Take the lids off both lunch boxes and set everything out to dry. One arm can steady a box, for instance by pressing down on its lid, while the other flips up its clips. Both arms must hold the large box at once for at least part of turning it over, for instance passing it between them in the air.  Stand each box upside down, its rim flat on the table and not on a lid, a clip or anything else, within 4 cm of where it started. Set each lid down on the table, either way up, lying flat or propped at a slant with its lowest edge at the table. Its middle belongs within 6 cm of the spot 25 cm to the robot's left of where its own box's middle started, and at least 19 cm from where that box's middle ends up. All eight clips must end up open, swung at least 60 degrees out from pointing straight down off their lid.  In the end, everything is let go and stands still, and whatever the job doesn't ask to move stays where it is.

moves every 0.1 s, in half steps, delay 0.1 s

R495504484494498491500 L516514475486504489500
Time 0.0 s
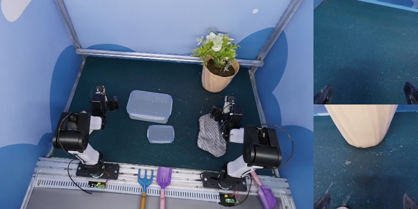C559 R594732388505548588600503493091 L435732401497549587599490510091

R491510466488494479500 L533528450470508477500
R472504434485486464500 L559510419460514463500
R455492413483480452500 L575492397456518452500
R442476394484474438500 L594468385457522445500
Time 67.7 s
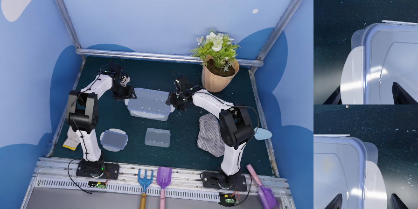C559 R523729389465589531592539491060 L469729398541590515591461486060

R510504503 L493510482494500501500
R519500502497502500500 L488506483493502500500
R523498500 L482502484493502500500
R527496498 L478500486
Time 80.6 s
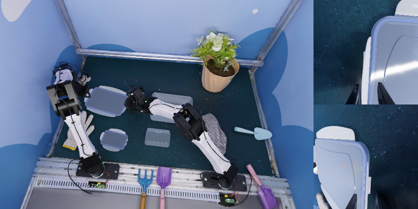C559 R460746398443571542572568484021 L401747412522596515595482474021

R498506499
R498508496
R500508497
R500508497
R500508497
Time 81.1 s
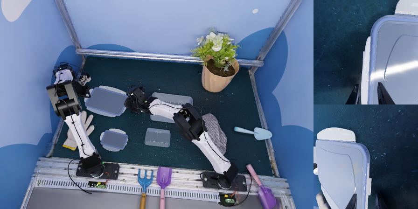C559 R460746398443570542572568484021 L401747412522596515595482474021

R500506497
R500506497
R500506497 L500496503
R500506497
R504496491497498498500 L500480493496500499508
R510486487495498496500 L500464483492500497508
R519460484498498496500 L502436491496496499505
R529434482501498496500 L502414507503494500500
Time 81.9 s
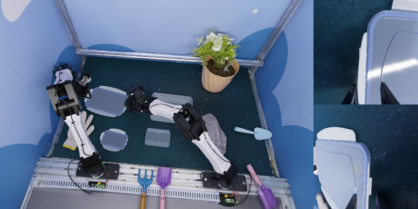C559 R460746398442570542572568484021 L402745410524596511595479475029

R545400474513494492500 L526398519516492502500
R552364474525488494500 L548388526528488506500
R571328466546480489500 L590382513537484508506
R584308461558474486500 L625382507544480508506
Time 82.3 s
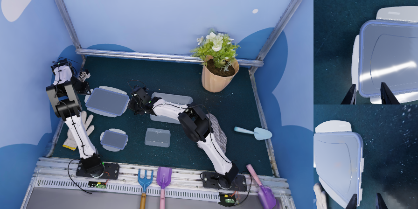C559 R468737391445573541576564490021 L408734410522596518596482477032

R604306448571468479500 L648392499548478506500
R611308443581462476500 L653398500552474504500
R618324436585456474540 L643412500552472504500
R622336434586452472540 L634424501550470503500
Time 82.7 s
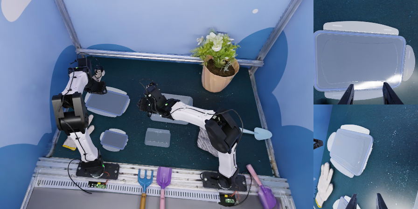C559 R487712379443564551581553523040 L437721403521591535597487477035

R619356442589450475540 L622438507550470503500
R622372451590448477530 L616448509550468503500
R628406464596444479520 L617458511553468500500
R632432467602438481506 L621462509554466498500
